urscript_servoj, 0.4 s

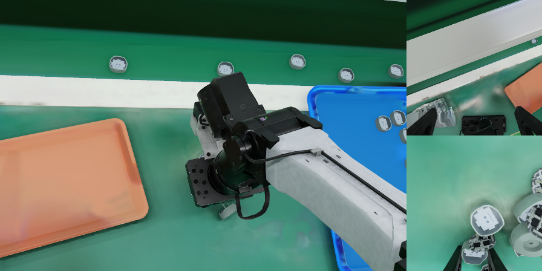R joints 37 98 55 -47 0 7, 224 -142 14, 1 1 -100, 50 -87 0, 31. L joints 22 62 90 -92 11 20, 189 353 302, 47 -1 -88, 0 -100 1, 95. Camera 0 1 705, 40 -15 -90, 25 -93 26
servoj([0.6439, 1.7062, 0.9661, -0.8232, 0.0042, 0.1170]) # right
rq_move(171) # right
servoj([0.3854, 1.0870, 1.5731, -1.6035, 0.1878, 0.3428]) # left
rq_move(0) # left

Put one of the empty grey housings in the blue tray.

servoj([0.6445, 1.6831, 1.0016, -0.8809, 0.0041, 0.1180]) # right
rq_move(199) # right
